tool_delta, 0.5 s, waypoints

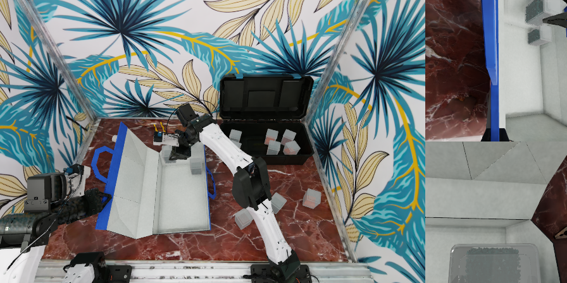R -157 725 516, -62 79 5, -7 -12 99, 50. L -315 639 286, 34 73 60, 88 -47 7, 5. Camera 884, 1 78 62, 100 -1 0

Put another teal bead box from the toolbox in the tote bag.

R504502510501502499489 L500500500500500500495
